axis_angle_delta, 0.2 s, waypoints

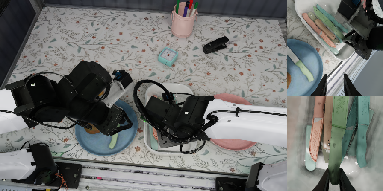R 135 -63 58, 25 6 -97, 28 -96 1, 18. L 123 71 159, 14 -60 -79, -58 -69 43, 29. Camera -105 2 703, 50 4 -87, 9 -100 0

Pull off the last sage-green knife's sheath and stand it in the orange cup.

right position: -0.2 -1.8 2.4; rotation: -0.51 -0.77 0.39 10.2; gripper: 0.0
left position: 0.5 -0.7 1.3; rotation: -0.65 -0.41 -0.64 11.0; gripper: 2.7
